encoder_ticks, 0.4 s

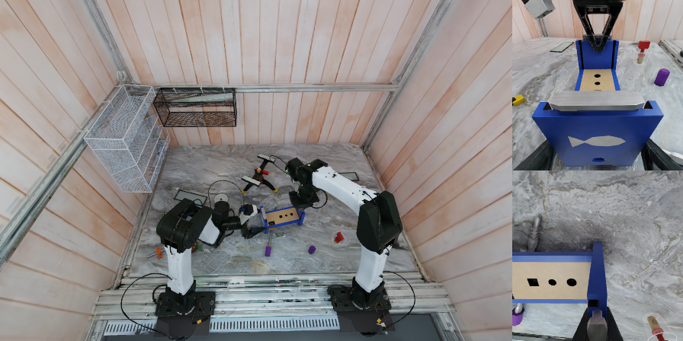R joints 30 109 91 -71 1 18, 316 -131 98, 1 -1 -100, 20 -98 1, 12. L joints -24 113 28 65 53 16, 284 31 57, 19 -96 -21, -98 -19 1, 78. Camera -117 59 880, 63 -1 -78, -2 -100 0
2384,3294,3079,1244,2062,2253,12,1778,3332,2372,2785,2654,2230,78

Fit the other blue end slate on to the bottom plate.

2382,3293,3077,1246,2058,2248,0,1768,3337,2379,2785,2642,2222,64
